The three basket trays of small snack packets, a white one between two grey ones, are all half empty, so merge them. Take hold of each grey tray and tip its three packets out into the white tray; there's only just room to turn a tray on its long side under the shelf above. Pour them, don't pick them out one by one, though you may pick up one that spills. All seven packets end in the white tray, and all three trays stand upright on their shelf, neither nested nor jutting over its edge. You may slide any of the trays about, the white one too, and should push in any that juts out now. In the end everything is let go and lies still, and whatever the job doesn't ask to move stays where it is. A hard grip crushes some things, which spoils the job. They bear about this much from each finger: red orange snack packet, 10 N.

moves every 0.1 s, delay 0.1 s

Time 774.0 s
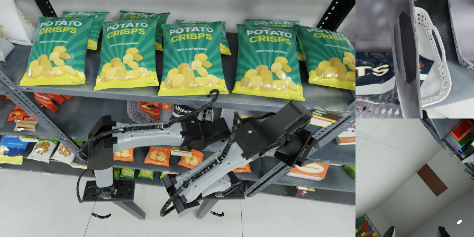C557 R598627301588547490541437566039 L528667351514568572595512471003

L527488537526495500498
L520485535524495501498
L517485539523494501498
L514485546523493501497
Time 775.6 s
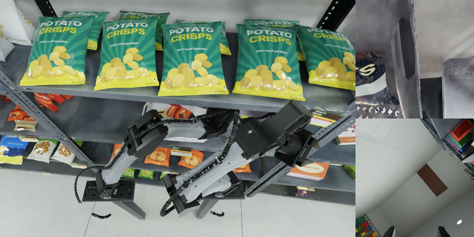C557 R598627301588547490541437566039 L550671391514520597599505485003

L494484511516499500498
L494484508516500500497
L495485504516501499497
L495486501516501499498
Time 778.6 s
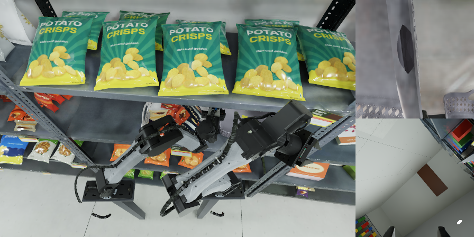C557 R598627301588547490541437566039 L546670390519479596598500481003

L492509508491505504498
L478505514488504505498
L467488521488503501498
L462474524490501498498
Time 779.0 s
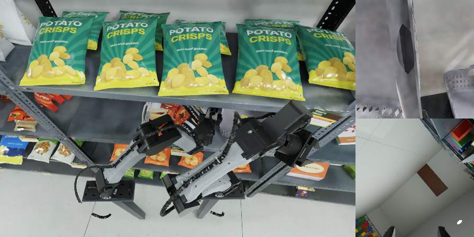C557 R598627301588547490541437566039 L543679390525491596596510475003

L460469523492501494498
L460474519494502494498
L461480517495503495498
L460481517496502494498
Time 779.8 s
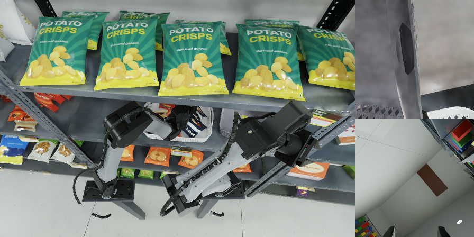C557 R598627301588547490541437566039 L517675402529506596595507471003

L457467516502497487498
L455468515503497487498
L455467515504496487498
L456466514505496486498
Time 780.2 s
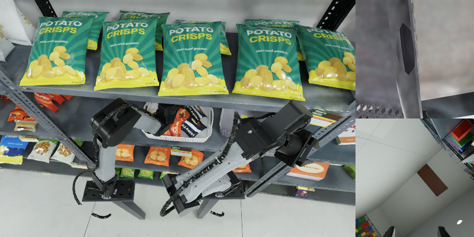C557 R598627301588547490541437566039 L504672408527506596596501473003

L455469510505497488498
L454472506505498490498
L456473503505499492498
L458475498503501496498
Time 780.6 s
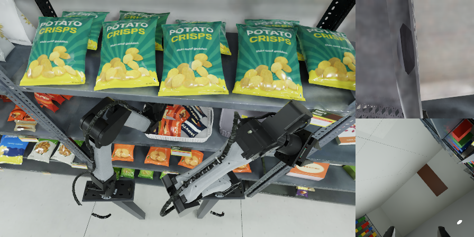C557 R598627301588547490541437566039 L490673411525509596597498475003

L460478493502504499498
L460482489500505503498
L462488485498507506498
L464493481496508509498
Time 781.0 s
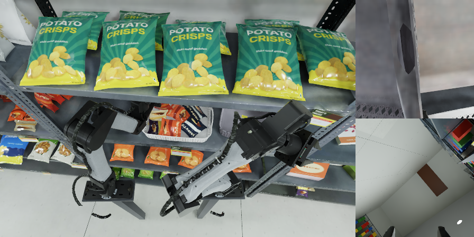C557 R598627301588547490541437566039 L476674408528515595596499472003

L469496479496509509498
L471497476495509510498
L472499474494510511498
L475499475495510510498
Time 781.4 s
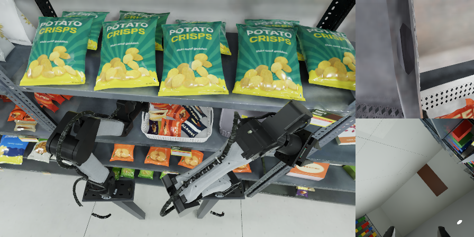C557 R598627301588547490541437566039 L465677401534527590593506463003

L474503472493510511498
L475502470493512511498
L479498471494511510498
L479496470495512510498
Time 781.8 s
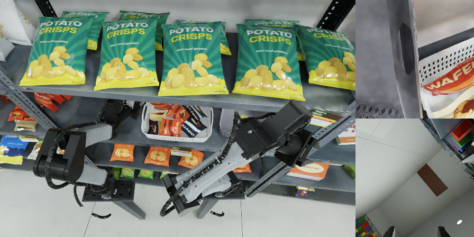C557 R598627301588547490541437566039 L456680392540541582587511453003

L479498467494513511498
L480498470495512509498
L479497469495512510498
L480495469496514511498
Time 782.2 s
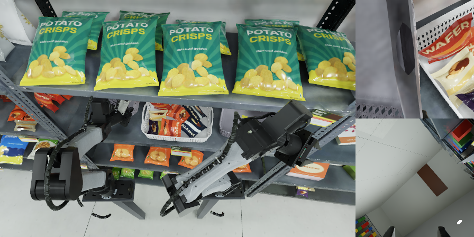C557 R598627301588547490541437566039 L449684382544553572580513442003

L483491475498513510498
L481488476499513511498
L479489474499514513498
L481489478500511511498
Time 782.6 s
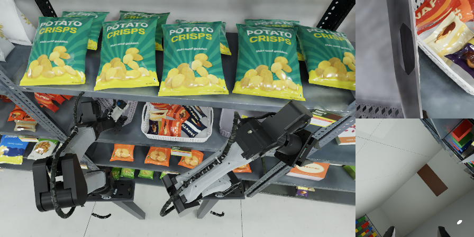C557 R598627301588547490541437566039 L442687372545565561572515432003

L478491477498512514498
L476492475496513516498
L480490482498510513498
L478493482497511514498
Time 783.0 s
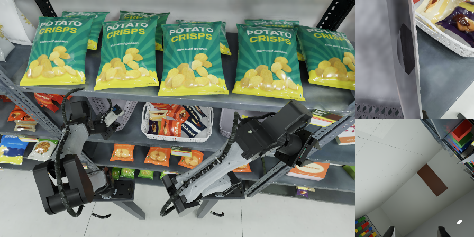C557 R598627301588547490541437566039 L434687364542574552562519424003

L475498478494512516498
L468498478493512520498
L465498479493513522498
L465498483494513524498
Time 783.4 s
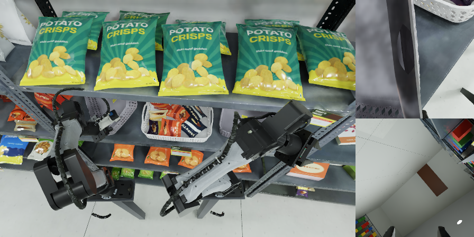C557 R598627301588547490541437566039 L426688358535583543549522416003

L465499487494513524498
L465500493496512525498
L464499499497510526498
L464499503498509526498
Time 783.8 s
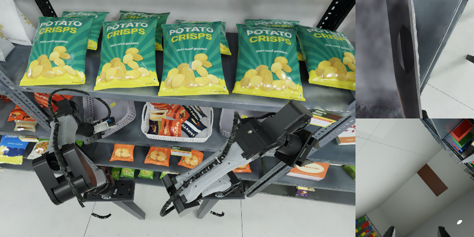C557 R598627301588547490541437566039 L417690354521592532530526408003

L464499508498508527498
L465498516499508528498
L467497521500508528498
L469499530502508526498
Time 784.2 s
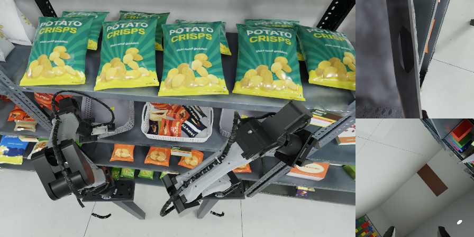C557 R598627301588547490541437566039 L410694354502597525510525404003

L470501537503507525498
L476505538501505519498
L482508536499503515498
L489508526498499508498
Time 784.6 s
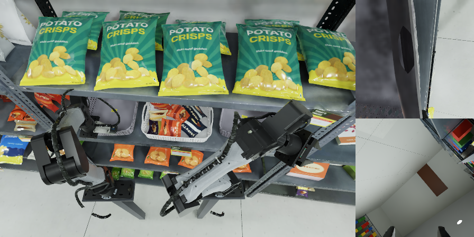C557 R598627301588547490541437566039 L405700361487597520491519402003

L494509516498496504498
L496503507499495502498
L498501500499494500498
L498501497499494500538
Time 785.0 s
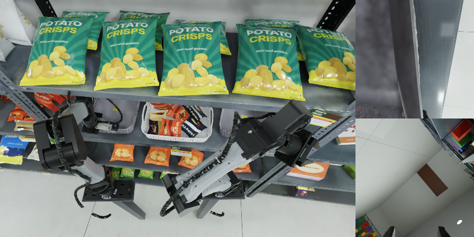C557 R598627301588547490541437566039 L404702367483597520487517402003

L498501497499494500538
L498501496498494500524
L499501494497494499500
L499501493497494499500
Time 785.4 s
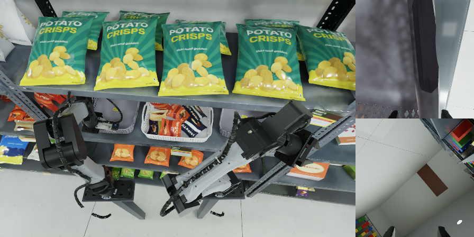C557 R598627301588547490541437566039 L403703368482596521487518403040

L499500493497494499500
L500499494498494499500
L500499494498494499500
L496491493502492499500
L492483492506490498500
L489475489510488498500
L487472485513487497500
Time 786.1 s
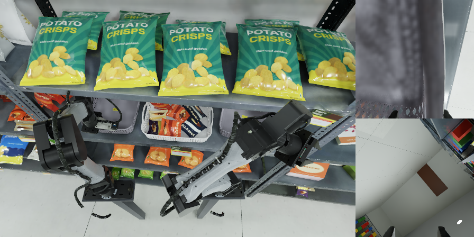C557 R598627301588547490541437566039 L402700368482595524488522403040

L492478476513486494500
L496485469512485492500
L503487464511484490500
L507487466509484489500
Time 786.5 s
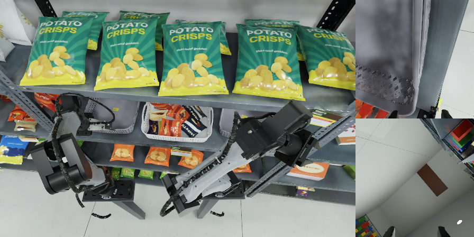C557 R598627301588547490541437566039 L399692363481591538498538407040

L510489469507486488500
L513485467508485488500
L516480462509484487500
L515485469506487489500
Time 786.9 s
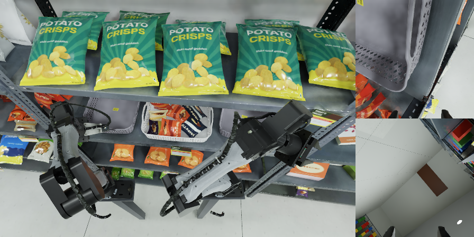C557 R598627301588547490541437566039 L399685355482586548509550414040

L512496478502490490500
L510509486497493490500
L506512488495493491500
L504509489496492493500
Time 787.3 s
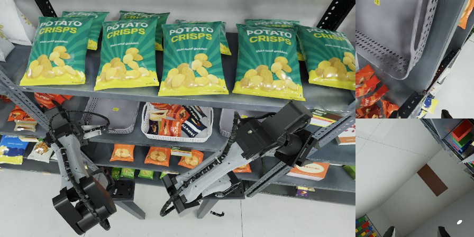C557 R598627301588547490541437566039 L402681351483582554513556418040

L503507490497492493500
L503506490497492494500
L503506490497493494500
L503506490497493494500
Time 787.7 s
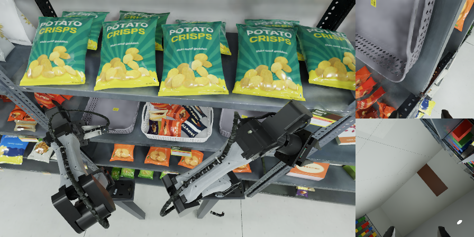C557 R598627301588547490541437566039 L402682351484584552515555417040

L503506490497493495500
L503506491497493495500
L502506491497493495500
L502506491497493495500
L502506491497493495500
L502505491498493495500
L502505491498493495500
L502505491497493495500
L502505491497493495500
L502505491497493495500
L502505491498493495500
L502505491498493495500
L502504492498494496500
L502504492498494496500
L502504493498494496500
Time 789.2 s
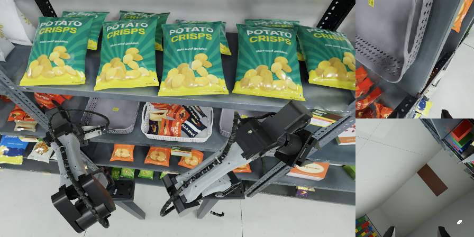C557 R598627301588547490541437566039 L402682350484584551517554417040

L502503493498495497500
L501503493499495497500
L501503494499495497500
L501503494499495497500
L501503494499495497500
L501503494499495497500
L501503494499495497500
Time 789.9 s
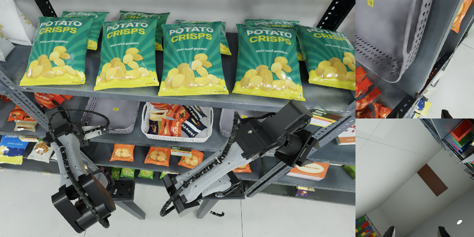C557 R598627301588547490541437566039 L402682350484585551518553417040

L501503494499496497500
L501503496498497498500
L501502497
L501501499
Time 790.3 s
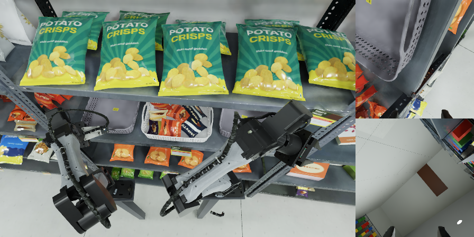C557 R598627301588547490541437566039 L403683349485585550522552418040

hold
hold
hold
hold
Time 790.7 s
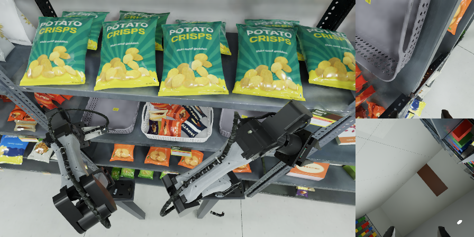C557 R598627301588547490541437566039 L403683349485585550523552418040

done
